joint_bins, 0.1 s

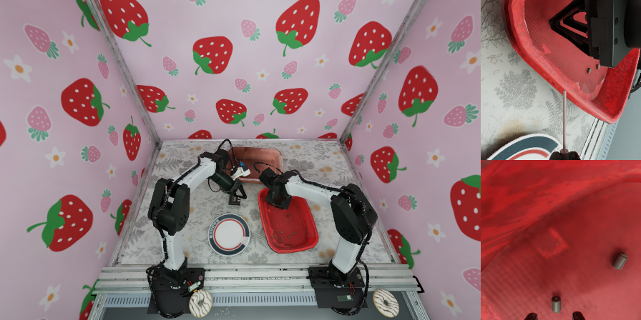R joints 38 105 72 -52 9 62, 288 -107 44, 16 -6 -99, -41 -91 -1, 22. L joints -23 110 86 -65 49 17, 283 47 133, -30 -71 -64, -51 -45 73, 4. Camera -124 63 878, 63 0 -77, -1 -100 0

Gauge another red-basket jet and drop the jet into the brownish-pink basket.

128 128 128 128 128 128 62 128 128 128 128 128 128 0
